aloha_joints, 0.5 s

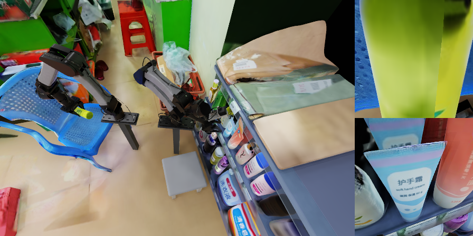R joints -124 27 11 -19 -26 -21, -55 -397 90, -3 -85 -53, -100 1 4, 54. L joints 88 104 60 -56 3 18, 13 423 2, 3 -20 -98, 94 -32 10, 44. Camera -498 -226 786, 56 6 -83, 10 -99 0
[1.534, 1.822, 1.045, -0.979, 0.057, 0.308, 0.47, -2.161, 0.480, 0.185, -0.332, -0.454, -0.368, 0.58]

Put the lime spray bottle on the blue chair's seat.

[1.577, 1.921, 0.999, -0.850, -0.029, 0.231, 0.40, -2.169, 0.481, 0.154, -0.353, -0.475, -0.370, 0.59]
